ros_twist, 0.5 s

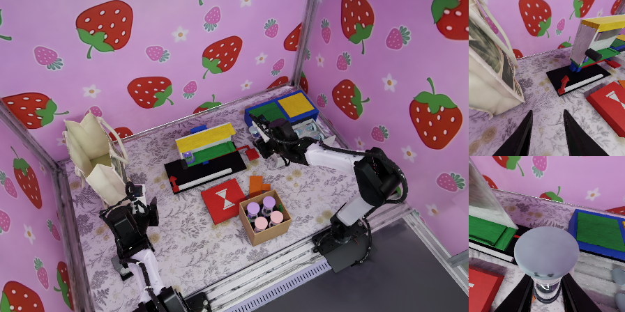R 408 -184 153, 78 19 -60, 25 -97 3, 35. L 345 268 163, 82 -39 -42, -43 -90 0, 45. Camera -185 196 1096, 50 -24 -83, -43 -90 -1

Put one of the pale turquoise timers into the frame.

right_twist: {linear: {x: 0.015, y: 0.065, z: -0.004}, angular: {x: 0.44, y: -0.46, z: -0.50}}
right_gripper: {position: 0.024}
left_twist: {linear: {x: 0.000, y: 0.000, z: 0.000}, angular: {x: 0.00, y: 0.00, z: 0.00}}
left_gripper: {position: 0.046}
